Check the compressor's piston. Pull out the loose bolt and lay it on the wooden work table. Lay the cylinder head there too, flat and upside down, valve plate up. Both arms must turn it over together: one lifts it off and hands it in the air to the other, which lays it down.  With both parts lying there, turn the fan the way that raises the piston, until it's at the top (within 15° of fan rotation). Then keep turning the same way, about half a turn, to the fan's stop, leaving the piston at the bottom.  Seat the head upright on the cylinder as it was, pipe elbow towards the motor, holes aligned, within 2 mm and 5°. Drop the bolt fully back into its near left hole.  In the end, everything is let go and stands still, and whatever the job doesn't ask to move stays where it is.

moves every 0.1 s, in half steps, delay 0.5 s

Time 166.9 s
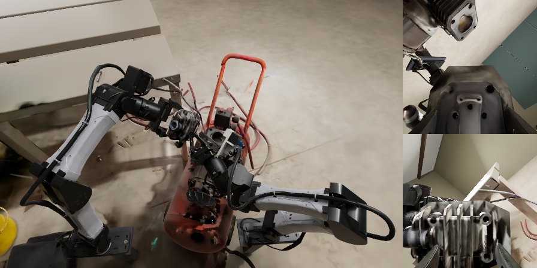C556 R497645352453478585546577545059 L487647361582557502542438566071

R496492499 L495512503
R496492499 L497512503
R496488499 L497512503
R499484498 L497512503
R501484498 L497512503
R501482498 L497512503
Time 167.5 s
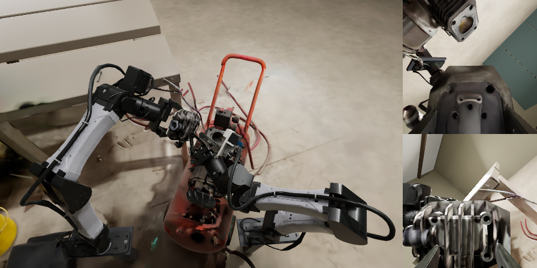C556 R496645352453479585546576545059 L487647361582557502542438566071

R501482498 L497512503
R501482498 L497510503
R501482498 L498508501
R501482498 L498506501
R501482498 L498506501
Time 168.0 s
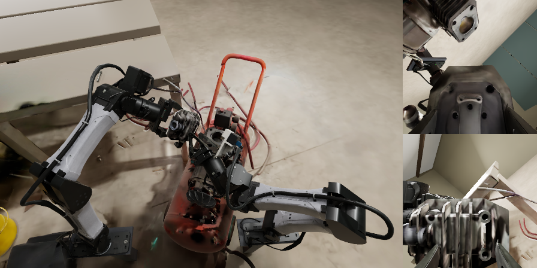C556 R496646352452479585547576545059 L487647361582558502542438567071

R501484498 L498506501
R501486498 L498504501
R501486498 L500504500
R499488498 L500504500
R501488498 L499504502
R501488498 L498504501
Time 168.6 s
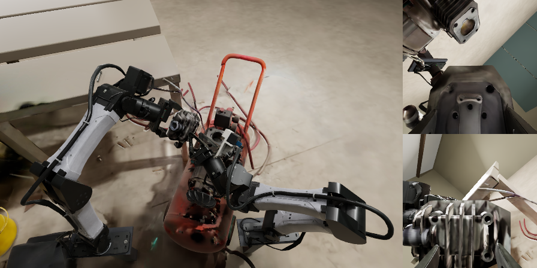C556 R496646352452479585547576545059 L486648362581558502543439567071

R499488498 L498504501
R499488498 L498504501
R499488498 L499504502
R499488498 L500504500
R499488498
R501492498 L498504501
R501496498 L498504501
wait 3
R495496503498502499500
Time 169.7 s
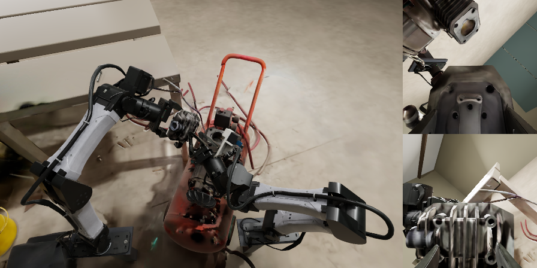C556 R496645352453478585546576546059 L486648362581559502543439567071

R490496506499502498500
R487498509
R485510510498502493500
R484514512498504493500
R489512511498504493500
R489510511498502493500
R490506512
R489508511
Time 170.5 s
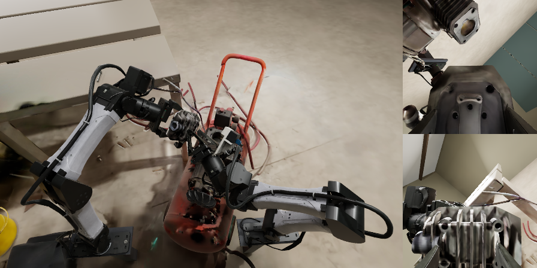C556 R494643352453477585546576546059 L486648362581559502543439566071

R486510513498502493500
R482510514498500493500 L503496497
R484510512498500493500 L503496497
R500500500500500500500 L506496493
R500500500 L508496492
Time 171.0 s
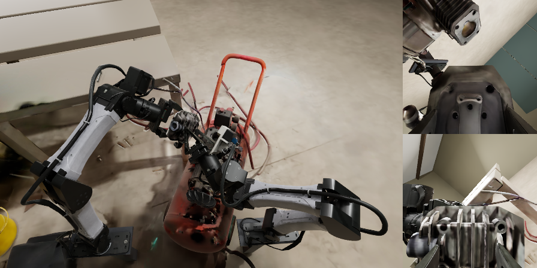C556 R492643354454479586548576544059 L486649362580560502543439567071

L509496490
L509496490
R501506504500500500492 L509496490
R502512507500500500492 L509496490
R500514506499500498495 L508496492
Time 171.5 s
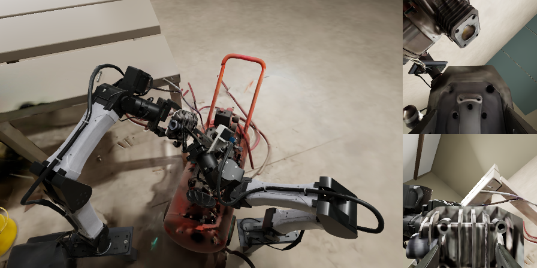C556 R491643355456479587549576543059 L485649363580560503542439567071

R497516503 L507498491
R495516503 L506498493
R495516503 L506498493
R495516503 L506498493
R496516501 L506498493
R496516501499498498460 L506498493
R496514501499498498460 L506498493
R492510500501494496462 L505500495
R492510500501494496461 L506500493
R490510497501494496461 L505500495
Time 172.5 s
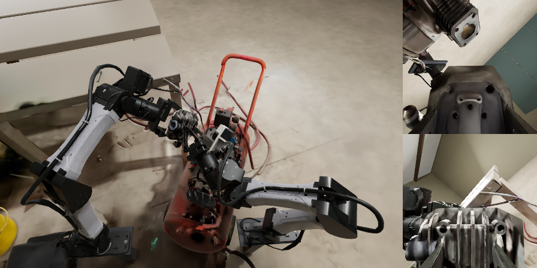C556 R492643355457479587548576543052 L485649363581559503542439567071

R490510497501494496490 L505500495
R490510497501494496490 L505500495
R490510497501494496490 L505500495
R490510499501494496490 L505500495
R490510497501494496490 L505500495
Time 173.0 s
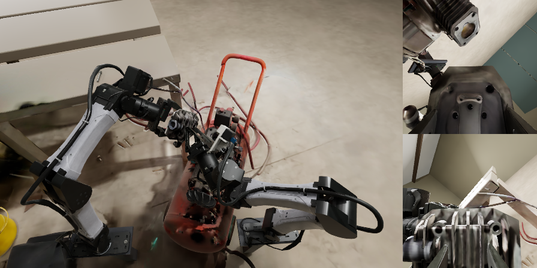C556 R493643355458479588549577541040 L485648363581559503542439567071

R490510497501494496490 L505500495
R490510497501494496490 L505500495
R490510497501494496490 L505500495
R490510497501494496490 L505500495500500500515
R490510497501494496490 L505500495500500500515
R490510497501494496490 L505500495500500500513
R490506497501492498490 L505500491
R490504497501492498490 L505500491
R490504497502492499490 L505500491
R491504495502492499490 L505500491
R491504495501492498490 L505500491
R491504495501494498490 L505500491
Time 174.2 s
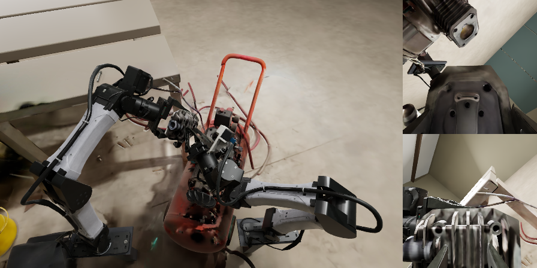C556 R492644355458480589550576541040 L485648363581559504542439567084

R491504495501494498490 L505500491
R490504497501494498490 L505500491
R492504498501494498490 L505500491
R492504498501494498490 L505500491
R491504495501494498490 L505500491
R491504495501494498490 L486496498
R490504497501494498490 L469494508
R492504498501494498490 L445488518500502500500
R500500500 L433484533508502500500
R506498510495500496490 L429490540518502509500
R512502518488504492490 L420502548526498518500
R517500530481508486490 L418506550538494529500
R526468534482510497490 L415512543544492537500
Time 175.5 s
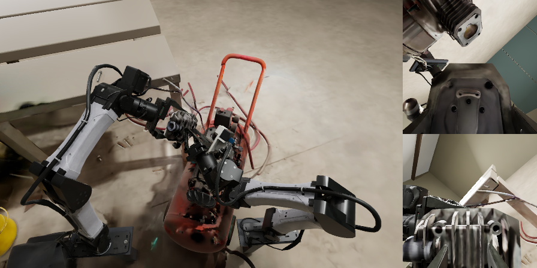C556 R491646355456481588551575542040 L482648362581559500542442570084

R534432541483516508490 L412520542545490548500
R538412542484518512490 L401516541546488552500
R543410539484520512490 L397502544552486554500
R545414539484522512490 L392498545553486554500
R548416538485522510490 L388492546553484554500
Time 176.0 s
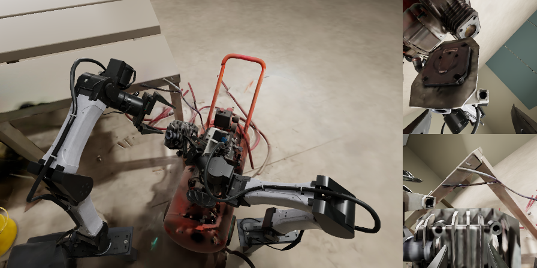C556 R490662359455507589571563531040 L473644364580561502547436561085

R546420538486524506490 L385488547551484556500
R544430537485524502490 L383484549549484557500
R541440538484524500490 L380482550549482557500
R544446537482526497490 L377482553548482559500
R546446536485526496490 L377478555546480558500
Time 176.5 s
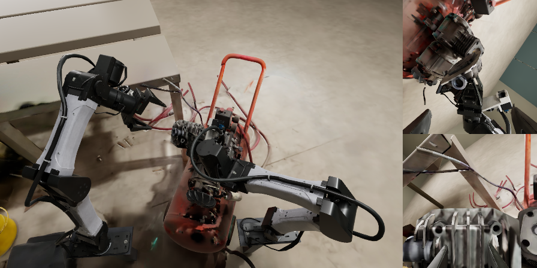C556 R496664365465534587584553513040 L462643368566572519560433544085

R547444534487526494490 L375472561548480559491
R549446534488526492490 L373468560546478560491
R549450534487526488490 L369470561543478562483
R551454535487526486490 L366468563543476564488
R547460532488526484490 L365476568538476565481
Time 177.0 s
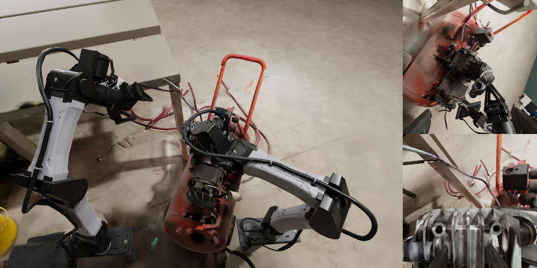C556 R504667369481560578593537494040 L450639374549577540574439528085

R547464532490524485490 L363478566534476565486
R537470531495520488490 L362482570529474566480
R531474529501518490490 L361492574525474567486
R524470525508514494490 L383504561514474554493
R521466522514512495490 L389520556506476552491
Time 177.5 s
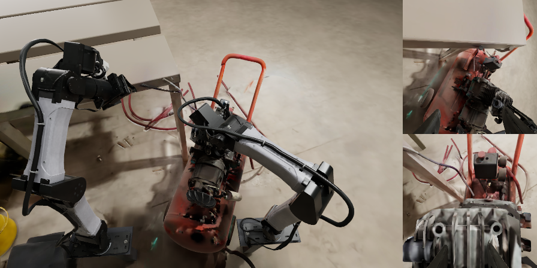C556 R512669372501580561596515478040 L437633384530573561586452515058

R521462520515512498490 L396524554504476547492
R521460520516512496490 L396522552504476545500
R521462520516512496490 L400528545501476542500
R521462520517512498490 L408534539498476539500
R521462520517512498490 L414540534495476534500
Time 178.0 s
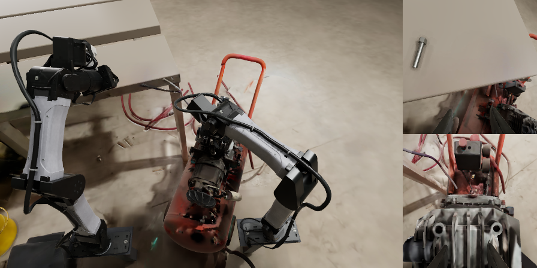C556 R514673373510586550596504473040 L425630395511566574595472511034

R521462520517512498490 L417540531491476531500
R521462520517512498490 L418540527492474529500
R521462520517512498490 L420536528493474527500
R521464520517512498490 L421530524495476526500
R521464520517512498490 L421530524495476526500
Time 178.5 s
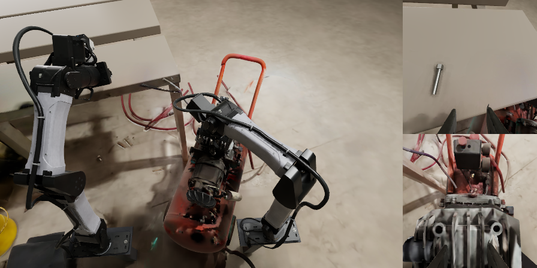C556 R514673373511586549596503473040 L419629402502561579598484510030

R520464518518510497490 L424530520494476523500
R520464518516510496490 L429532516492476523500
R520464518516510496490 L432532514492476521500
R518464517516510496490 L433528510493476519500
R520466518516508496490 L433526510493476519500
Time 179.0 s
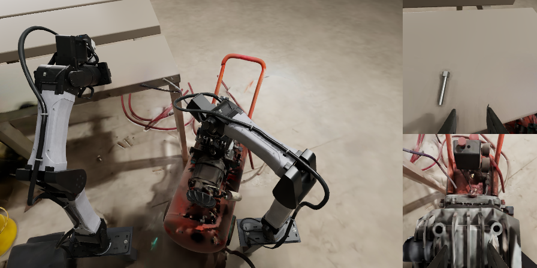C556 R514673374511586549596504472040 L416631405498561579599490510030

R520468518516508496490 L433526509493476517500
R520468516516508496490 L433526509493476517500
R520468516516508496490 L433528509493474517500
R520468516516508496490 L435526509493476517500
R519468515516508496490 L433524509493476517500
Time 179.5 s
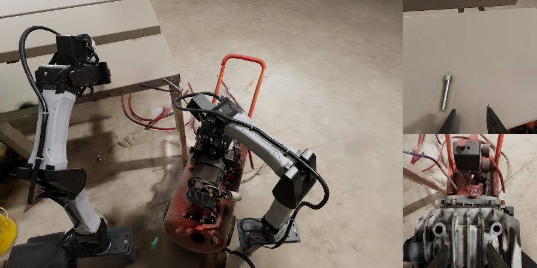C556 R514672374511586550596504472040 L415631406497561579599492510030

R519468515516508496490 L433522509493476517500
R519468515516508496490 L435522509495476517500
R517470515513508497490 L435522509495476517500
R515470513513508497490 L435522509493476517500
R515470513513506497490 L434522507493476517500
R515472513513506497490 L434522507493476517500
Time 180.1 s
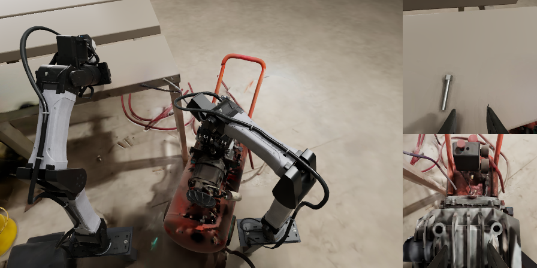C556 R515672374512586550596504471040 L415632406497561579599492510030

R515472513513506497490 L434520507493476517500
R515472513513506497490 L434522507493476517500
R515472513513506497490 L434520507495476517500
R515472513513506497490 L434520507495476517500
R514474510511506497490 L434522507493476517500
R509476507509504498490 L434520507493476517500
R505482504506502500490 L434520507495476517500
R504490499 L434520507495476517500
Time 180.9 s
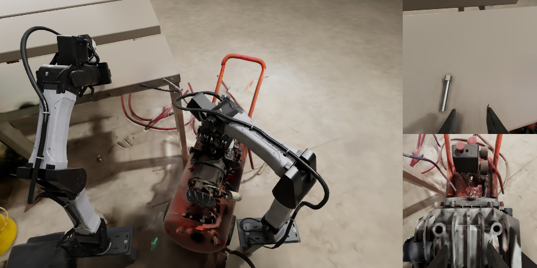C556 R515671375512585551596504471040 L415632406497561579599492510030

R505492497 L434520507493476517500
R505492497 L434520505493476517500
R505496497 L434520507495476517500
R505500497500496500490 L434520507495476517500
R505504497 L434520505493476517500
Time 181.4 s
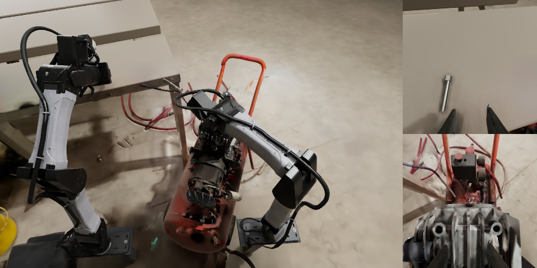C556 R516669376515583554595504469040 L415632406497561579599493510030

R503508497499496498490 L434520505493474517500
R504514493495496495490 L434518505495476517500
R504518493495496495490 L434518507495476517500
R504520493493496494490 L434520505493476517500
R504524493494496492490 L436520505493476517500
R504526493494496492490 L436520505495476517500
R502528492492496492490 L434518505496476515500
R502528492492496492490 L434520505493476517500
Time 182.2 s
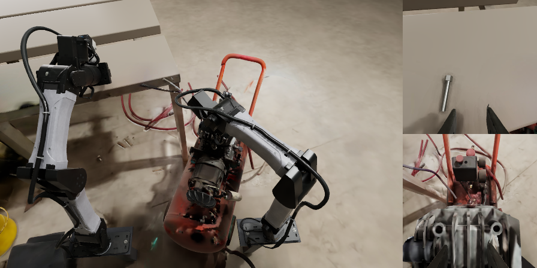C556 R516669377514582555595505469040 L415632406496561579599493510030

R504528493492496492490 L434518505495476517500
R502526492492496492490 L434518505496476515500
R502526492492496492490 L434518505496476515500
R502526492492496492490 L434518505495476517500
R502526492492496492490 L434516505496476515500
R502526492492496492490 L434516505496476515500
R504526493494498492490 L434516505496476515500
R504522493493498494490 L434516505496476515500
R501514496 L436516505496476515500
R499506498 L443516505496478515500
R499506496 L460516503494482513500
R501506496 L466516503494486513500
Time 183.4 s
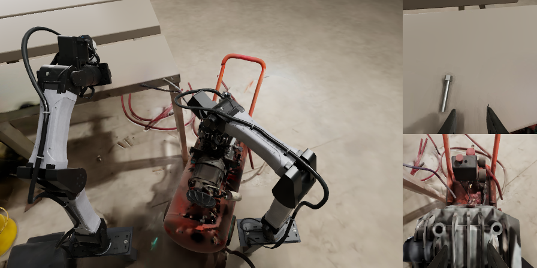C556 R516670377515583554595502470040 L415633406496562579599493510030

R501504496 L468516504495486511500
R501504496 L470514502495486511500
R501506496 L470514502495486511500
R501504496 L470512502495488511500
R501504496 L470512502495488509500
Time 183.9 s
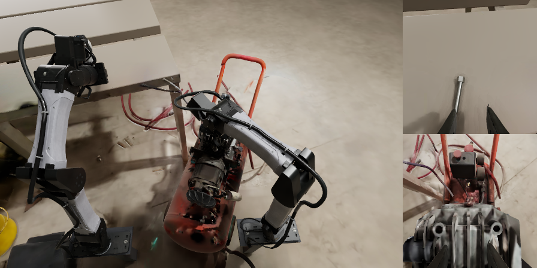C556 R516671377516583553595501470040 L411633406491562578599495515030

R501504496 L472512503497488510500
R501504496 L472508503497488510500
R501504496 L471510500497488510500
R501504496 L471508500497488510500
R499504498 L471508500497488510500
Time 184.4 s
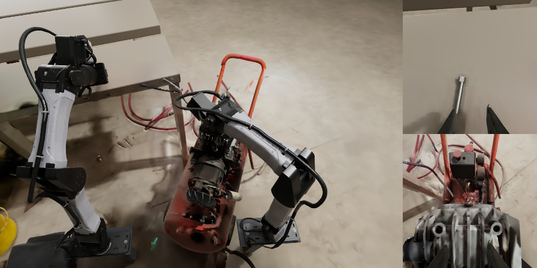C556 R516671377516583553595501470040 L410634407491562578599496515030

R499504498 L471506500497488510500
R499504498 L471506500497488510500
R499504498 L471506500497488510500
L471506500497488510500
L471506500497488510500
L475506501497488510500
L481506501498492508500
L489502501499494504500
L492498500
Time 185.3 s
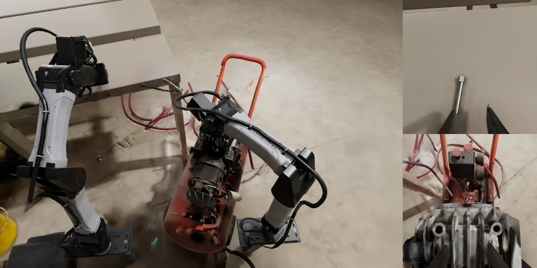C556 R517672376516583553595500470040 L410634407490562578599496516030

L494498500
L496496501
L496494501
L496492499
L496492499
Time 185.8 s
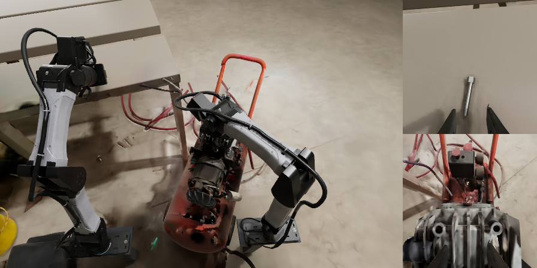C556 R517672376516584552595500470040 L407635407485563576598500520030

L496492499
L498492501
R499504502 L498492499
R499510502499500498490 L498492499
R499512502 L498492499
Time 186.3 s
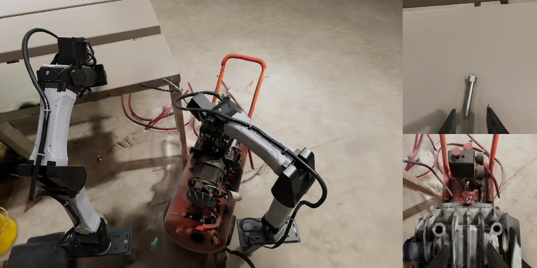C556 R517672376516584552595500470040 L407636407484564576598500520030

R497510503499500498490 L498492499
R497508503 L498492499
R496510505 L498492499
R496512505497500497490 L498492499
R496514505 L498492499
R496514505 L498492499
R495514505 L500492500
R495514505 L498492499
R495514505 L498496499
R496514505
R495514505
R495514505
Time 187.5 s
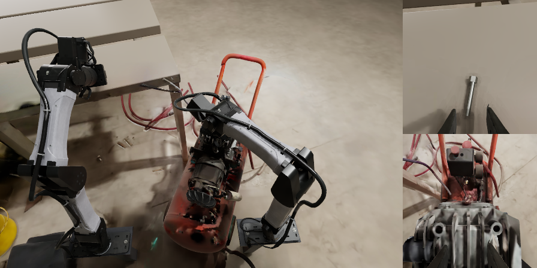C556 R517673376517584551595499470040 L407635407484563576598500521030

R495514505
R496512505
R495512505
R495504503
R498498501
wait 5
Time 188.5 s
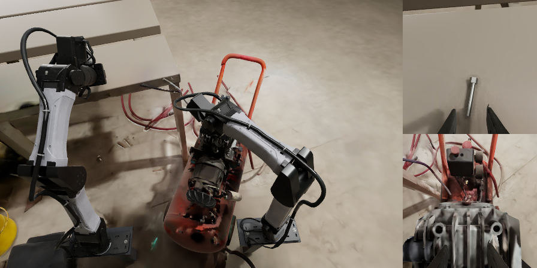C556 R517673376518584551595498470040 L407635407484563576598500521030

hold
hold
hold
R495496496
R489490493
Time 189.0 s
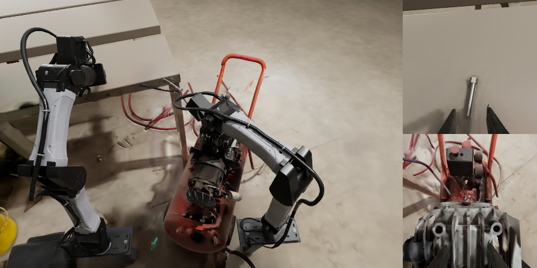C556 R517673376518584551595497470040 L407635407484563576598500521030

R493492496
R493492496
R495492496
R495492496
R495492495
R495492495
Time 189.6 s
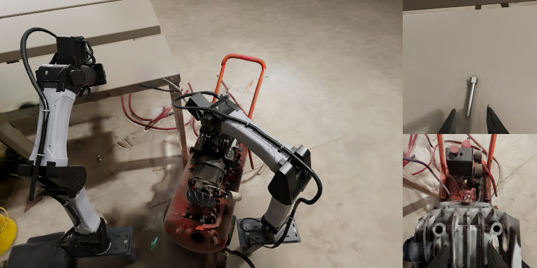C556 R517673376519585550595496470040 L407635407484563576598500521030

R495492496
R495492496
R495492496
R495492496
R495492495
R495492496
R495492496
R495492496
R495492496
R495492496
R495492496
R497492497
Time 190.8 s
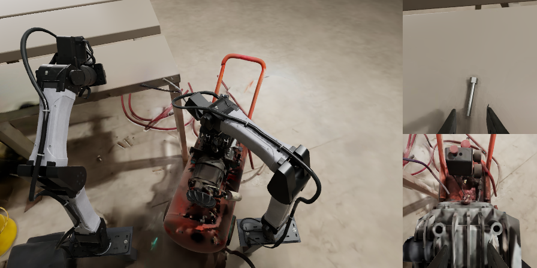C556 R516673376519585550595496470040 L407635407484563576598500521030

R498492499
R500494500
R500494500
R500500500
R500506500
R500508500
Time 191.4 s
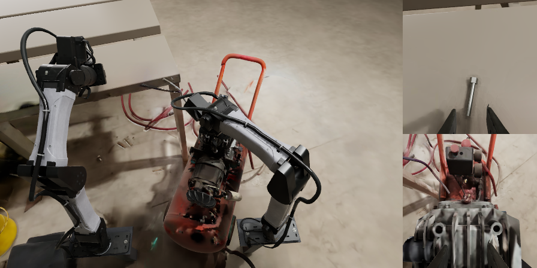C556 R516673376519585550595496470040 L407635407484563576598500521030

R502508501
R506508500
R509508498
R509508498
R509508498
R509508498
R509508498
R509508498
R509508498
R509506498
R509506498
R509506498
R509506498
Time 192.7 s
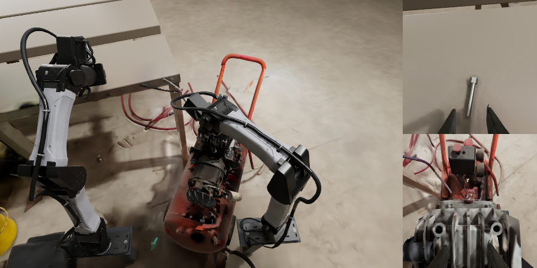C556 R515673376518585550595498470040 L407635407484563576598500521030

R509506498
R509506498
R507506498
R507506498
R507504498
R507504498
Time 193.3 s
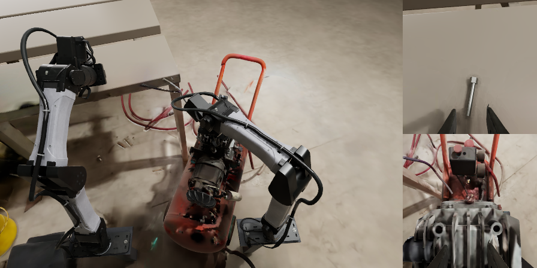C556 R515673376517584551595499470040 L407635407484563576598500521030

R506504500
R506504500
R507504498
R507504498
R507504498
R507504498
R507506498
R507506498
R511504499
R515502498
R514502495
R512502495
R509502496
R509502496
R509502496
R509502496
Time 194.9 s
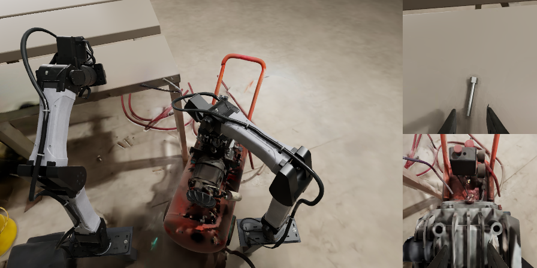C556 R515673376517584551595499470040 L407635407484563576598500521030

R509502496
R509502496
R509500498
R506500500
R506500500
R506500500
R506500500
R506500500
R506500500
R506500500
R506500500
R504500499
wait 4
R501500504
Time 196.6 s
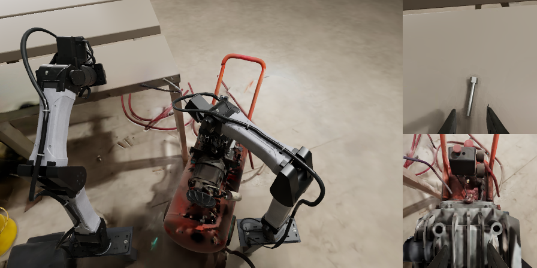C556 R516673376517584551596498471040 L407635407484563576598500521030

R501500511
R501500511
R502500509
R500500508
R499500510
R499500510
R499500510
R499500510
R499500510
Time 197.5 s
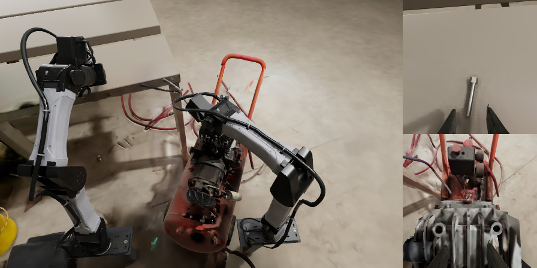C556 R516673376517584551596498471040 L407635407484563576598500521030

R500500508
R498500508
R496500507
R496500507
R496500507
R496500507
R496500507
R496500507
R496500507
R494500507
R496502505
R497502503
R497502503
R496502501
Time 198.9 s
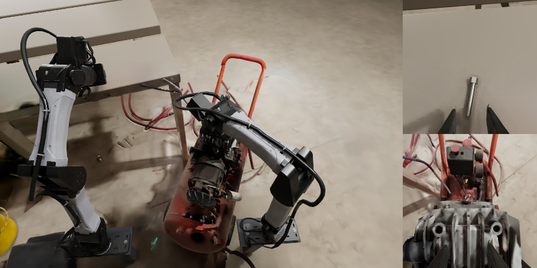C556 R517673376517585550596498471040 L407635407484563576598500521030

R492502500
R492502500
R492502500
R492502500
R492502500
R492502500
R492502498
R492502498
R494502498
R494502498
R494500498
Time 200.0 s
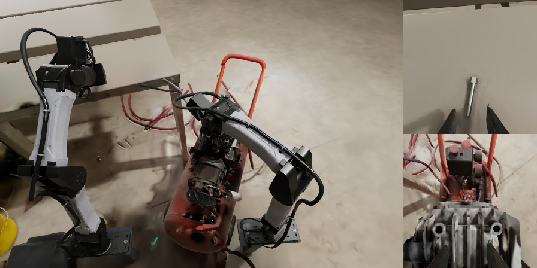C556 R517673376518584550595497470040 L407635407484563576598500521030

R494502498
R492502498
R492502498
R494502498
R494502498
R494502498
R494502498
R494500498
R494500498
R492502498
R492502498
R492502498
R494500498
R494500498
R496502499
R496502499
R496502499
R493500496
R489498493
R491498495
R491498495
R493498496
R493498496
R491498495
R491498495
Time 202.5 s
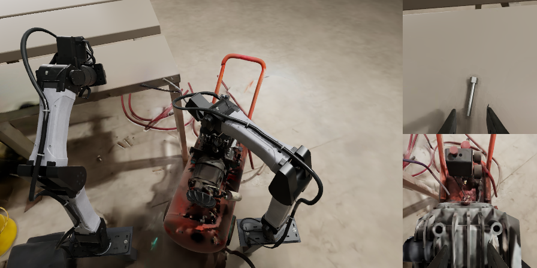C556 R517673376519584550595497469040 L407635407484563576598500521030

R495500496
R496502499
hold
hold
R496502499
R496502499
R497502497
R495500496
R495502496
R494502498
R497502497
R497502497
R497502497
R497502497
R497500497
R497502497
R497502497
R497502497
R497502497
R497502497
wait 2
R506492500503498505490
R515482500508500510490
R515474498508498510490
R519466499508500510490
R517466498506500508490
R517466498509502507490
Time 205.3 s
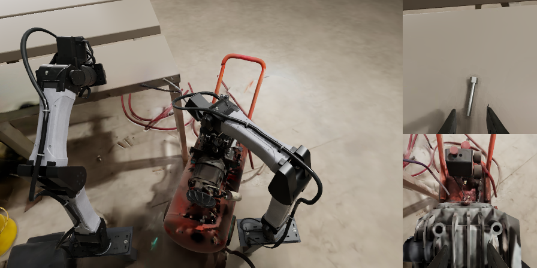C556 R517673376519584551595497470040 L407635407484563576598500521030

R513468497507502504490
R511470497507502504490
R509472498507502504490
R507476498506502502490
R505478497
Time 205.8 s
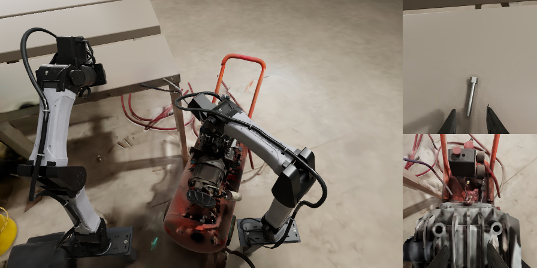C556 R517673376515584552596500471040 L407635407484563576598500521030

R502480499
R502482499504502501490
R502484499
R502486499
R502486501
R502486501
R502486501
R502486501
R502486501
R502486501
R502486501
R500488500
R500486500
R498486501
R498486501
R496484501
R494482498
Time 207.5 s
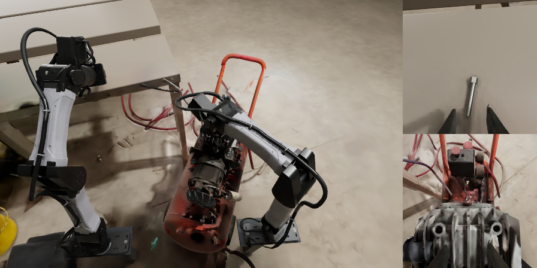C556 R517673376516584552595500470040 L407635407484563576598500521030

R494482500
R493482504
R494484507504500501490
R494484507
R494486507
